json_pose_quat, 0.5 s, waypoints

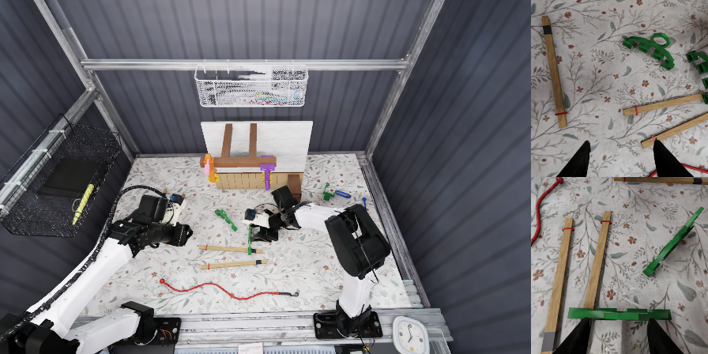R 293 -19 65, 0 76 -65, 100 -1 -1, 49. L 261 213 148, 47 -23 -85, -29 -95 10, 53. Camera -131 -53 891, 64 -2 -77, -2 -100 0
{"right": {"position": [0.293, -0.019, 0.065], "rotation": [0.298, -0.647, -0.638, -0.292], "gripper": 0.049}, "left": {"position": [0.261, 0.213, 0.148], "rotation": [0.086, 0.954, -0.129, 0.258], "gripper": 0.053}}

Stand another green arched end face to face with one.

{"right": {"position": [0.276, -0.085, 0.112], "rotation": [0.286, -0.680, -0.608, -0.295], "gripper": 0.050}, "left": {"position": [0.330, 0.151, 0.123], "rotation": [0.173, 0.839, -0.291, 0.425]}}
